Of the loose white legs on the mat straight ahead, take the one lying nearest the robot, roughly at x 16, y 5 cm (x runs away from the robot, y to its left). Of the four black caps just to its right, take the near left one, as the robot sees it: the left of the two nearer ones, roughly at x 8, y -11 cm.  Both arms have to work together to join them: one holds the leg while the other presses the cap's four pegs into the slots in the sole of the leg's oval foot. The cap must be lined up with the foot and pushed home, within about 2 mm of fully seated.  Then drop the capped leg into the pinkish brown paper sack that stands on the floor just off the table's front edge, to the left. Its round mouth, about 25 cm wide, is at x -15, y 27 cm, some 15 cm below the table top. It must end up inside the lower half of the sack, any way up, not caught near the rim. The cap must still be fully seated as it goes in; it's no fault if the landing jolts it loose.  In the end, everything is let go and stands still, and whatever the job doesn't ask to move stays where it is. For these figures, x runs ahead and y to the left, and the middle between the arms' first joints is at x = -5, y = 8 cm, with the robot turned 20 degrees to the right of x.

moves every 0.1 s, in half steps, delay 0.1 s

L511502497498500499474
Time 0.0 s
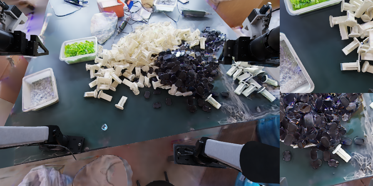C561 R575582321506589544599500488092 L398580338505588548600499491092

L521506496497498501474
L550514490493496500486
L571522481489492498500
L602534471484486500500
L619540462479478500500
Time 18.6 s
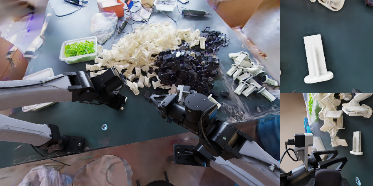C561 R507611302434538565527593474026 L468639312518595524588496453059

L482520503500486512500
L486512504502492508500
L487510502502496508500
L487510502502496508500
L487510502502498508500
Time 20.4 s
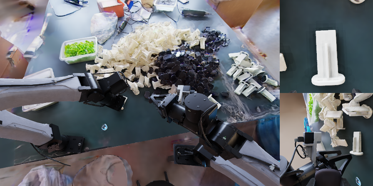C561 R507611302434538565527593474026 L465642312510596526591502458059

L520528530500494496500
L526522538505494491500
L533520540506494490500
L536514542507494488500
L533510542506494490500
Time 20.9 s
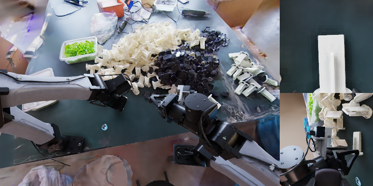C561 R507611302434538565527593474026 L465650315505597523592504461059

L533504540507494488500
L529502533507496488500
L528502528507498488500
L525500524507498488500
L522502522506498490500
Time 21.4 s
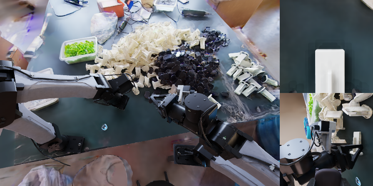C561 R507611302434538565527593474026 L467653317505597524592504462059

L519504520506498490500
L517506519505498491500
L515506518505498491500
L512506516504498493500
L510506515504498493500
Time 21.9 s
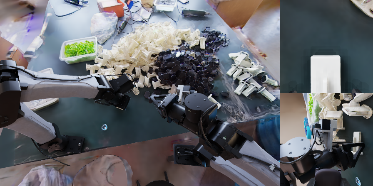C561 R507611302434538565527593474026 L468654318507597525593503462059

L508504514504498493500
L508504514504498493500
L506504513504498493500
L505504512503498495500
L504504509
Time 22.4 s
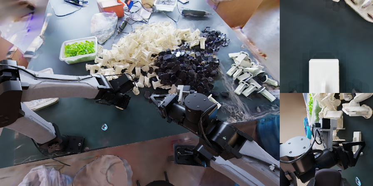C561 R507611302434538565527593474026 L469654319508596526593502463059

L506502506
L503502502
hold
hold
hold
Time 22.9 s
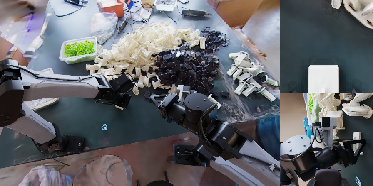C561 R507611302434538565527593474026 L470654320510596527593501463059

hold
L500500500500500500460
L500500500500500500460
L500500500500500500460
L501500498498500499471
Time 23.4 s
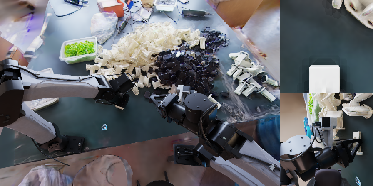C561 R507611302434538565527593474026 L470654320509596527593501463030

L501500498498500499471
L501500498498500499471
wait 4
L501492498
L501482498
L501458498498496499490
L502432501497490498490
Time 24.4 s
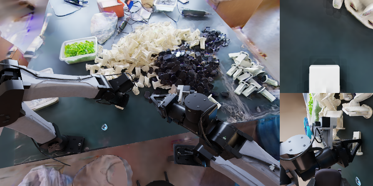C561 R507611302434538565527593474026 L469654320509596526593501464030

L509392505490468497490
L510362506485446494490
R494502499 L510366499478424494490
R487502499 L496392486469410498490
R470506499 L485432470460402502490
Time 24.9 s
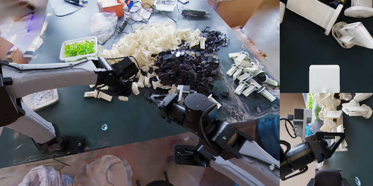C561 R507612302434538564528592473026 L476635325511596525599492488030

R457504503 L482462464455398506490
R445504515503510506490 L486478457454400508490
R441502526507514508490 L495478456458404506490
R450496538507516511490 L498482455463418504490
R459488543509518512490 L498486455467428504490
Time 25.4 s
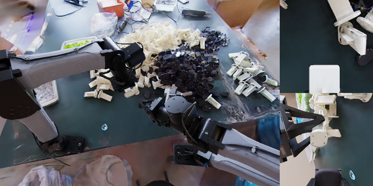C561 R496619300432545558535589472026 L480627323505600508589492546030

R474476541510516515490 L496490459475446507490
R482464536511514518490 L495490465481460505490
R489460526511512518490 L492490470487476506490
R494464522510512515490 L491490476490486506490
R499468518507510511490 L489490480492494507490
